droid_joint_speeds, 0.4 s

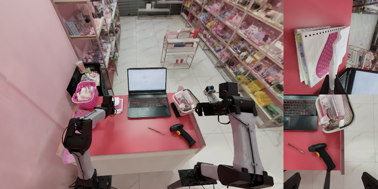R joints -12 76 98 -84 -7 -11, 274 -347 326, 48 2 -87, 1 -100 -2, 95. L joints -11 113 72 -5 -8 -98, 510 238 84, 69 2 -72, 72 -1 69, 9. Camera -81 24 901, 65 -4 -76, -6 -100 -1

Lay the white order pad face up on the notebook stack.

[0.00, 0.00, 0.00, 0.00, 0.00, 0.00, 0.00, -0.01, 0.03, -0.25, 0.28, 0.00, 0.00, 1.00]
